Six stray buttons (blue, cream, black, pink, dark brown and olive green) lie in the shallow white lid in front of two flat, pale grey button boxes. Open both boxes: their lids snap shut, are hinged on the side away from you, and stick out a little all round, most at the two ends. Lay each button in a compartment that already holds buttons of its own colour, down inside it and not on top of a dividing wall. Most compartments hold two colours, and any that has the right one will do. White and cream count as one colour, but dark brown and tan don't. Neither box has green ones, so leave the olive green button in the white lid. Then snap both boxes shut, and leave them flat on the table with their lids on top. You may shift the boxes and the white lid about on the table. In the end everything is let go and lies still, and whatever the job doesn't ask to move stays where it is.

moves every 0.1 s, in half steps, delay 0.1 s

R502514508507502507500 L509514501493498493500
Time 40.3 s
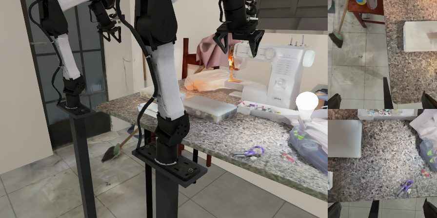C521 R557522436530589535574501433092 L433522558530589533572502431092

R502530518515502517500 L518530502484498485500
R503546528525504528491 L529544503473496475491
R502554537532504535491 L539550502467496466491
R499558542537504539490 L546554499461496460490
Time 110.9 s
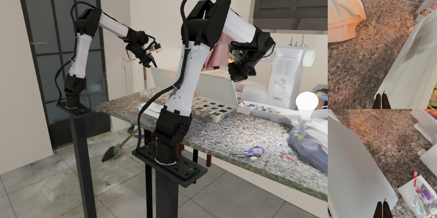C521 R568558488487569572597496522000 L486562569571570493487503401000

R445578438475530505500 L450566441492470523500
R448584437475530505500 L450572445492470523500
R456590443476530508500 L456580454492470523500
R465586451477528506500 L463578469493472522500
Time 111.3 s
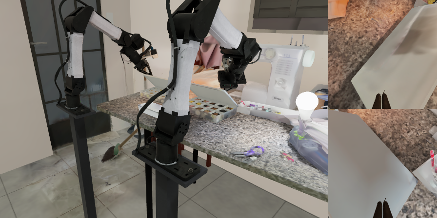C521 R559567482495575566599497510000 L479568559565576500498502400000

R474580456480524506500 L469574478494474520500
R476572460482522505500 L473568482494478520500
R479560462483518503500 L477556485496482517500
R481552466485518505500 L482546488496482514500
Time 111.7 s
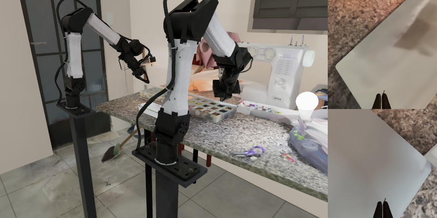C521 R556576479501579561600499501000 L476577555559580506508501400000

R485544471486518503500 L484540492496482514500
R487542472487516501500 L486534493497482512500
R485540471489516502500 L487532494497484512500
R486540470488514504500 L486534493495486511500
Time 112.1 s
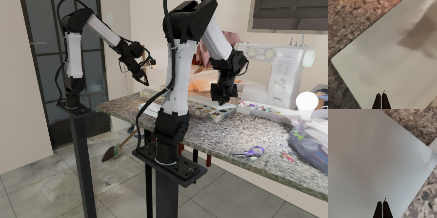C521 R555580478505581558600499494000 L475579554556582510514502401000

R487538472488510504500 L484538492495490511500
R489540473491508503500 L484542492496492509500
R489538473492506502500 L485542490495494511500
R487538472491504503500 L483540489495494511500
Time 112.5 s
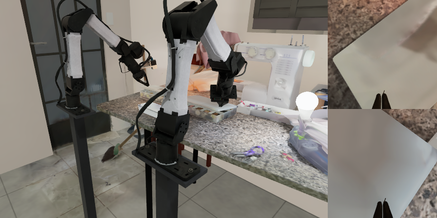C521 R556581478507581558600498491000 L476580554556582512518502402000

R484538470490504505500 L483538489495496511500
R484538470490504505500 L483538489495496511500
R484538470490504505500 L483538489494496513500
R484538470490504505500 L483538489494496513500
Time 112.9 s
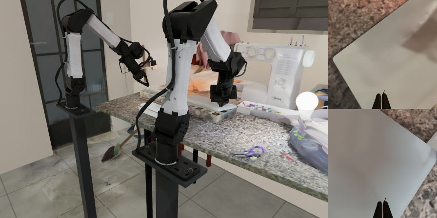C521 R556581478507581558599498490000 L476580554556582513519503402000

R484534473490502505500 L483534489493498510500
R486528477490502505500 L485532490495498508500
R497510491 L490524493496500507500
R499504497 L500508500
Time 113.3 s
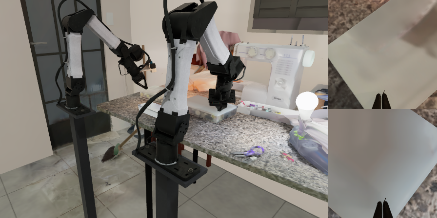C521 R554585475507583555599499489000 L474584553553584512520502402000

R498504496 L500506500
R497504498 L500506500
R498504499 L500506500
R498504499 L500506500
L500506500
L500506500
L500506500
L500506500
L500506500
R502484501505500496520 L503488502501500498520
R504466505507500493520 L504470505506500494520
R503434507515500488540 L507436507513500484540
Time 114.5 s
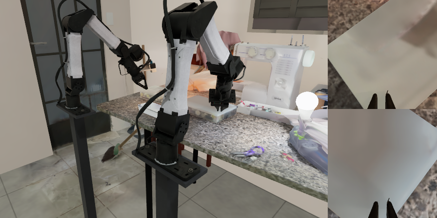C521 R554585475508584554599499488013 L474584553553584511519501402013

R508400513525498480540 L508402513520500477540
R512370486525498480540 L479372510517500478540
R509358453519498486539 L448360509513500484538
R512386453514498490526 L450384515510502485525
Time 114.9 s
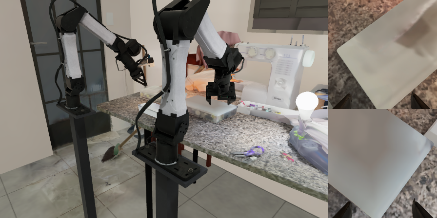C521 R552576471511582556599496488074 L470575551554583515521504402074

R524406475519496486509 L476404522515504481509
R523426494519492486500 L492426516514508483500
R518436495517492489500 L493438510510508485500
R517438499517492489500 L495440511510508485500
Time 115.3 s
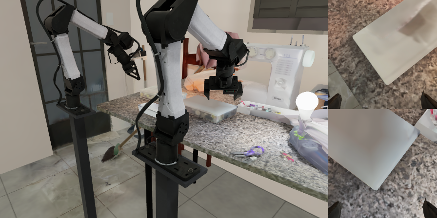C521 R552569463511582556599495486091 L462567552555582516522504403091

R518436502518494488500 L497440512510506485500
R518436502518494488500 L498442511512506486500
R518438502518494488500 L498442511512506486500
R518440502518494488500 L500444512512506486500
